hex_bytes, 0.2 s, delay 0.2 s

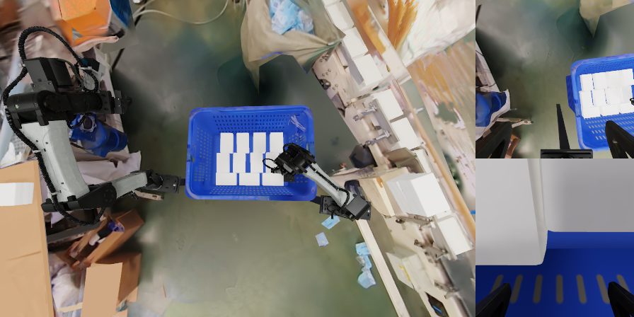R 260 1299 68, 18 98 0, 1 0 100, 94. L -447 580 272, 7 89 46, 99 -2 -13, 94. Camera 1757, -6 99 12, 100 6 0

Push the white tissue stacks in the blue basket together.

81780A837800800800000800800800800800800000
